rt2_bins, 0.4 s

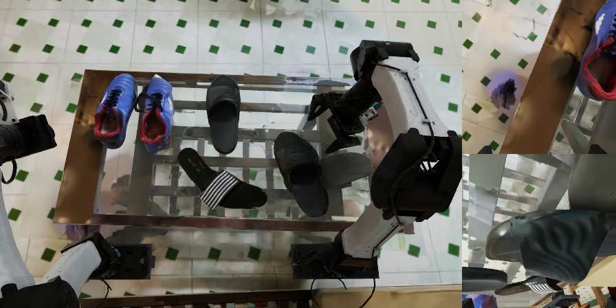R 291 -238 126, -22 38 -90, -94 -33 9, 94. L 242 389 218, 41 15 -90, 34 -94 0, 67. Camera -7 -10 850, 32 -1 -95, 0 -100 1

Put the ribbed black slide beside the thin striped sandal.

0 129 128 128 128 127 129 0 128 128 128 128 128 128 72
